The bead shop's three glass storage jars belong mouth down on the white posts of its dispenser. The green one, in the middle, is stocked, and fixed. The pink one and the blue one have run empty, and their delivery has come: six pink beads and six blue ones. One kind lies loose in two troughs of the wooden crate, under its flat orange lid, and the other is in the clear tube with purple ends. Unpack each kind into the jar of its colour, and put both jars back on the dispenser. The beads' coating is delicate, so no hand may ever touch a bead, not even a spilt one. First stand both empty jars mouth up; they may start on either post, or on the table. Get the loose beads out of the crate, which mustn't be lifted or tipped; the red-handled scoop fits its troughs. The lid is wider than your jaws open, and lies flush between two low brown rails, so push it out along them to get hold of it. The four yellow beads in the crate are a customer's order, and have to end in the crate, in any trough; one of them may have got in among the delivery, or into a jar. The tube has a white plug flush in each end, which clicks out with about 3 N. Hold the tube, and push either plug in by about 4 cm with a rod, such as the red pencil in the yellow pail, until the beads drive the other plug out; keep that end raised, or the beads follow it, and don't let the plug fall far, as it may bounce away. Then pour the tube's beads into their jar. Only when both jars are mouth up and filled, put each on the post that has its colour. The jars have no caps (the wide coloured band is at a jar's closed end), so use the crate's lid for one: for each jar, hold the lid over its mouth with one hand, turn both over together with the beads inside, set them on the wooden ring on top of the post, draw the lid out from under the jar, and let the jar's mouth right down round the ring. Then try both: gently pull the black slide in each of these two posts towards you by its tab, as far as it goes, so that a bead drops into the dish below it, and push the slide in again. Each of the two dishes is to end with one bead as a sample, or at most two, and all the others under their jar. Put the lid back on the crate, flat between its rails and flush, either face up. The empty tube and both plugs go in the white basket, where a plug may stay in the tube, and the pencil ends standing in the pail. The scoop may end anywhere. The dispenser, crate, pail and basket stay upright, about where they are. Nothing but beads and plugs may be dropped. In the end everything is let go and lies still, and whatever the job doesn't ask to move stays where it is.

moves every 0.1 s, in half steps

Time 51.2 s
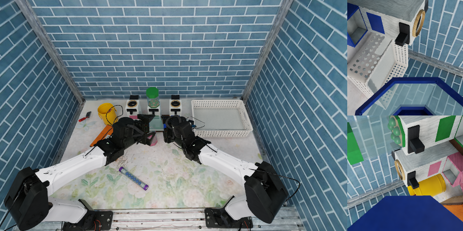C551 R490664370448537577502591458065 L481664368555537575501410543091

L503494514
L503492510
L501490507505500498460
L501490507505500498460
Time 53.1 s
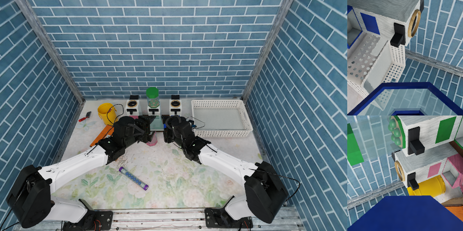C551 R490664370448537577502591458068 L481663369555535576501409542066

R498498499500500500528
R501500498498500499522
R503508497 L499496497
R503514497496500494500 L499496497
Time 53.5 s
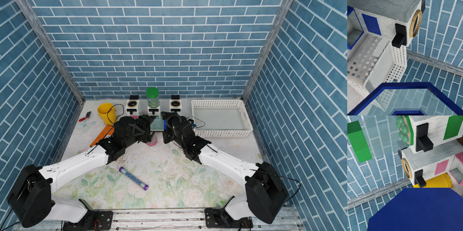C551 R490661371447534578499591460092 L481664369555535575502409541066

R503518497496500494500 L499496497
R503518497496500494500 L499496497
R515522484493502491500 L499496497
R524524473489502489500 L499496497
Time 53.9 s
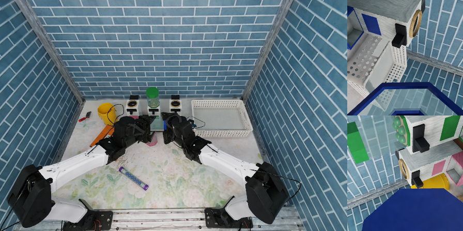C551 R491662370448536577501591458092 L481664369555535575502409542066

R539510451492502488500 L499496497
R548502435494500489500 L499496497
R544510440494500489500 L499496497
R544510440500498485500 L503496499504502506490
